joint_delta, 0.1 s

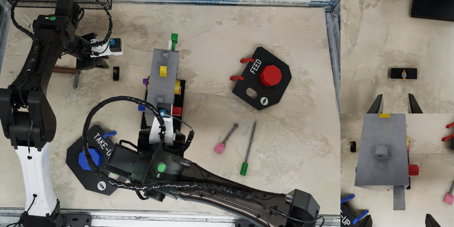R joints 70 101 93 -69 43 70, 228 5 222, 69 -6 -72, -8 -100 1, 61. L joints -4 137 122 -67 28 83, 489 199 79, 8 -47 -88, -100 -6 -6, 25. Camera 33 -11 1002, 30 0 -95, 3 -100 1

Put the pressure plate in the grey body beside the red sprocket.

R500500500500500500502 L498514501484504507501
